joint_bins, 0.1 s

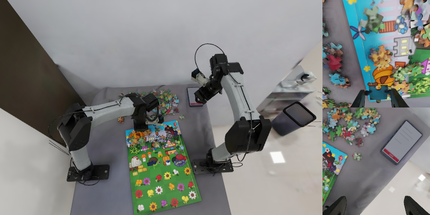R joints 1 85 84 -76 -10 -37, 296 -276 199, 22 18 -96, 62 -78 0, 80. L joints -53 107 79 -63 0 34, 204 39 63, 0 1 -100, -100 -5 0, 36. Camera -163 -49 876, 51 -2 -86, -5 -100 -1

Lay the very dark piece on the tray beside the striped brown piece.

136 137 127 132 129 114 200 117 124 123 129 129 117 89
